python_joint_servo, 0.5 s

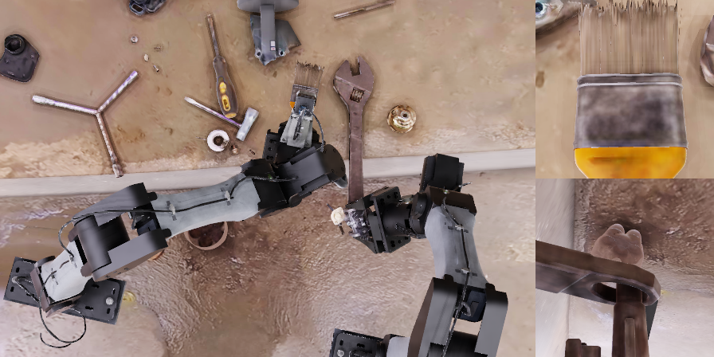R joints 0 96 48 -47 -40 55, 236 -191 263, -7 64 -76, -84 -45 -29, 55. L joints -55 124 83 -13 -42 -40, 384 -53 297, 80 2 -60, 1 -100 -2, 19. Camera 74 -63 1467, 17 4 -99, 21 -98 0
right.servo_j([0.003, 1.684, 0.830, -0.813, -0.696, 0.955])
right.gripper.move(0.055)
left.servo_j([-0.960, 2.156, 1.457, -0.235, -0.731, -0.706])
left.gripper.move(0.019)

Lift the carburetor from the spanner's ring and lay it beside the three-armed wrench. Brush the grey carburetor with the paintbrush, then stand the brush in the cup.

right.servo_j([0.087, 1.504, 0.878, -0.837, -0.641, 0.967])
right.gripper.move(0.014)
left.servo_j([-0.884, 1.866, 1.213, -0.135, -0.486, -0.398])
left.gripper.move(0.000)
